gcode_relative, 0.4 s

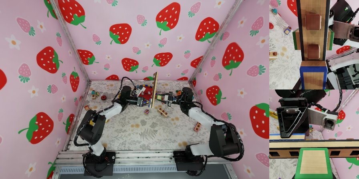R 333 -101 264, 27 96 -11, 81 -16 56, 31. L 299 -33 249, -9 -99 -12, -58 -5 81, 31. Camera -114 86 904, 63 -2 -78, -2 -100 2

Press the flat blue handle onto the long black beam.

T1 G91 G1 X1.3 Y0.2 Z2.4 A0.0 B0.0 C0.0 S0.0
T2 G91 G1 X-0.4 Y0.1 Z0.1 A0.0 B0.0 C0.0 S0.0
